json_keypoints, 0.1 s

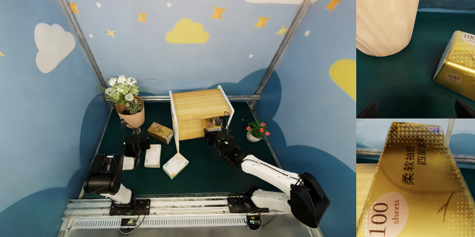R 347 -138 203, 94 14 -32, 14 -99 0, 75. L 379 295 52, 88 -2 -48, 0 -100 4, 92. Camera -118 75 875, 63 -3 -78, -2 -100 2
{"right": {"points": [234.4, -153.9, 241.3, 339.9, -90.3, 202.4, 353.7, -184.8, 202.8]}, "left": {"points": [273.6, 298.0, 110.1, 378.4, 239.5, 54.2, 378.8, 351.3, 50.0]}}

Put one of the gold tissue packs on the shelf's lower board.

{"right": {"points": [234.4, -153.9, 241.3, 338.7, -82.4, 202.4, 354.9, -192.7, 202.8]}, "left": {"points": [273.7, 298.0, 110.2, 378.5, 239.5, 54.4, 379.0, 351.3, 50.2]}}
